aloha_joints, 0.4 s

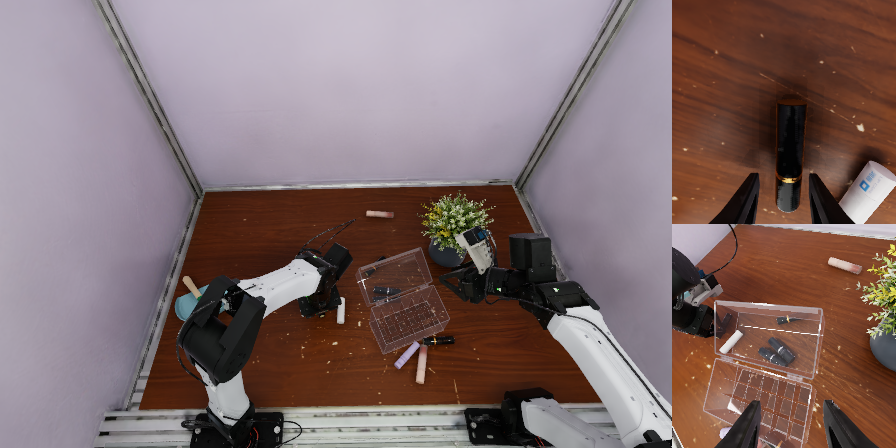R joints 8 58 48 -35 -34 -10, 275 -181 190, 52 61 -59, 59 -76 -27, 44. L joints -36 103 65 -48 -8 -54, 278 130 22, 15 6 -99, 32 -95 -2, 37. Camera -115 67 868, 63 1 -78, -1 -100 -2
[-0.630, 1.797, 1.137, -0.835, -0.136, -0.950, 0.41, 0.141, 1.009, 0.842, -0.605, -0.597, -0.170, 0.49]

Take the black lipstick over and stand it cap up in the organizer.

[-0.625, 1.826, 1.123, -0.782, -0.139, -0.931, 0.33, 0.141, 1.009, 0.842, -0.605, -0.597, -0.170, 0.48]
